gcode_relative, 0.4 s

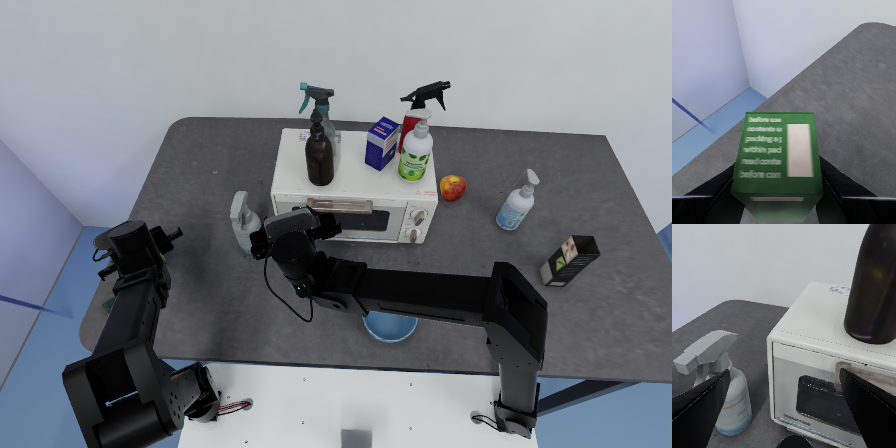R 320 145 216, 91 32 -25, 33 -94 2, 82. L 304 482 122, 67 53 -53, 62 -78 0, 35. Camera -125 41 845, 56 1 -83, 3 -100 1

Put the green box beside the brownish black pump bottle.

T1 G91 G1 X-9.3 Y30.4 Z-33.4 A0.1 B-0.9 C-3.1 S87.4
T2 G91 G1 X8.2 Y-13.8 Z16.9 A0.1 B0.1 C-3.8 S0.0
